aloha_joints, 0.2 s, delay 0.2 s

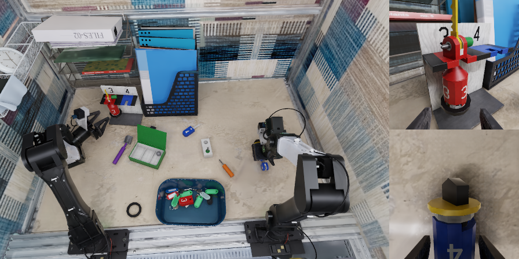R joints -4 84 42 -27 -3 -6, 295 -323 25, 33 1 -94, 4 -100 1, 57. L joints 23 129 53 76 61 1, 484 347 92, 78 -62 0, -62 -78 -1, 55. Camera -148 -19 889, 56 -3 -83, -6 -100 0
[0.393, 2.255, 0.933, 1.325, 1.063, 0.022, 0.60, -0.078, 1.468, 0.726, -0.475, -0.044, -0.112, 0.62]

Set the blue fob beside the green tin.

[0.393, 2.255, 0.933, 1.325, 1.063, 0.022, 0.60, -0.074, 1.469, 0.730, -0.466, -0.043, -0.106, 0.62]
